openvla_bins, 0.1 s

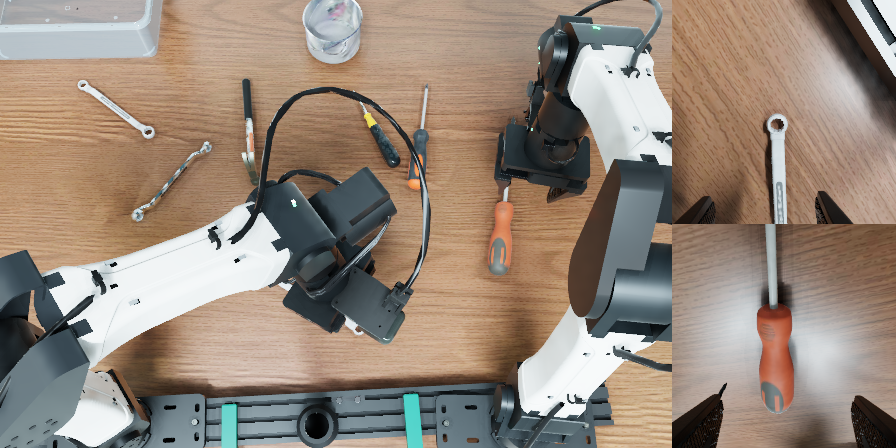R 255 -45 805, -2 50 86, 98 18 -9, 63. L 13 102 760, 27 46 84, -53 81 -27, 44. Camera 841, -2 -34 -94

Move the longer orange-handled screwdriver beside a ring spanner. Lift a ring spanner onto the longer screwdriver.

127 132 136 127 128 128 159 126 131 137 127 127 128 108
